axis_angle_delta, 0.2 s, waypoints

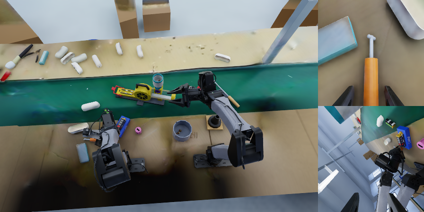R 262 -22 240, 13 96 -26, -61 -13 -78, 41. L 144 384 16, 8 65 -75, 99 -14 -2, 43. Camera -193 49 982, 48 -1 -88, -6 -100 -2

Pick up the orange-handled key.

right position: 0.0 0.0 0.0; gripper: 4.0
left position: 0.3 -0.1 -0.1; rotation: -0.88 -0.02 -0.47 0.8; gripper: 4.2
